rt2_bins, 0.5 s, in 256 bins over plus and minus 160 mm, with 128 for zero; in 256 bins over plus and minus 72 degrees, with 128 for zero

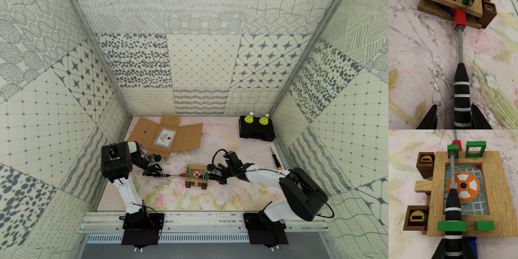R 212 -46 48, 4 73 -68, 100 -7 -1, 18. L 248 260 29, -22 -77 -60, -96 4 29, 35. Camera -94 53 859, 63 0 -77, 0 -100 0

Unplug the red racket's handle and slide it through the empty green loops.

0 128 128 128 128 128 128 250 128 128 128 128 128 128 155
